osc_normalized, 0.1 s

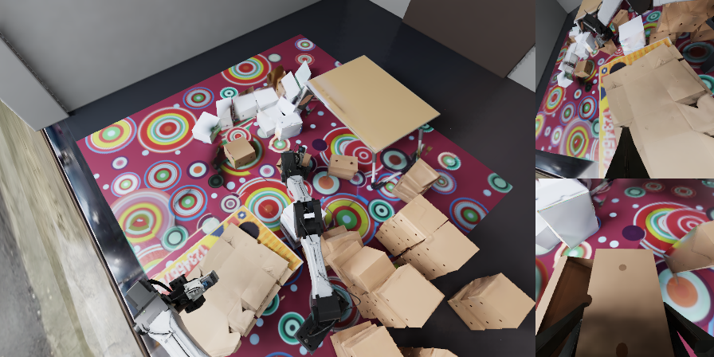R 498 -616 109, 22 -72 -65, -96 -29 0, 92. L 347 47 367, 13 -75 -65, -91 16 -37, 0. Camera 85 36 1260, 35 -37 -86, -72 -69 0

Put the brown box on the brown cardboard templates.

[0.000, 0.000, 0.000, 0.000, 0.000, 0.000, -1.00, 0.000, 0.000, 0.000, 0.000, 0.000, 0.000, 1.00]
